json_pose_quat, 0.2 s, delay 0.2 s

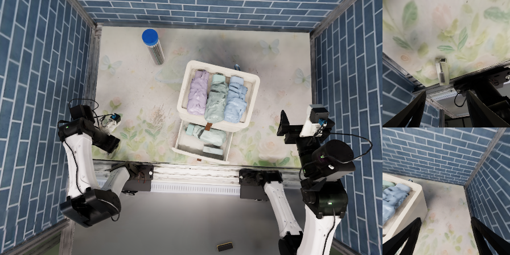R 247 -301 356, 91 -2 -41, 6 -98 17, 88. L 135 390 112, -14 4 -99, -42 -91 3, 70. Camera 124 24 926, 11 1 -99, 5 -100 -1
{"right": {"position": [0.247, -0.301, 0.356], "rotation": [0.057, 0.836, 0.074, 0.541], "gripper": 0.088}, "left": {"position": [0.135, 0.390, 0.112], "rotation": [0.002, -0.974, 0.215, 0.073], "gripper": 0.070}}

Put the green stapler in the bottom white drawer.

{"left": {"position": [0.129, 0.400, 0.105], "rotation": [0.005, -0.977, 0.201, 0.076], "gripper": 0.071}}
